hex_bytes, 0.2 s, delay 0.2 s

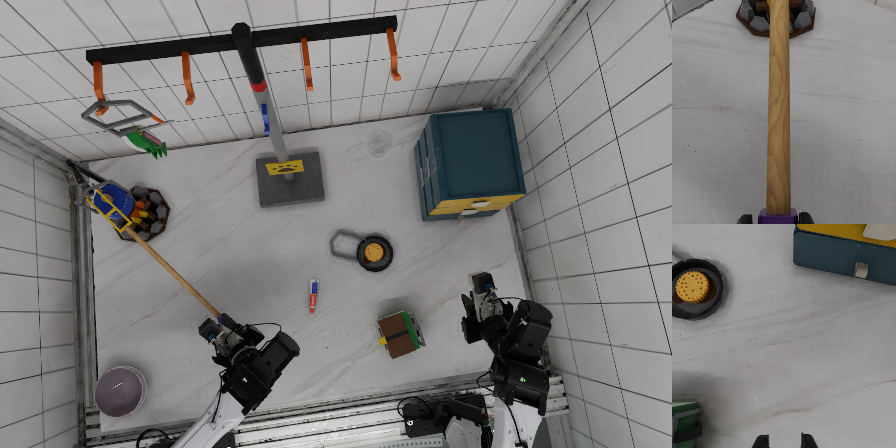R 289 972 26, -21 77 60, 95 1 31, 17. L -249 1029 -24, -56 53 64, 72 -6 69, 20. Camera 1164, 0 98 19, 100 0 0

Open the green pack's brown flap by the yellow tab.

800800800800800800D168318157EA7F88067D0E72
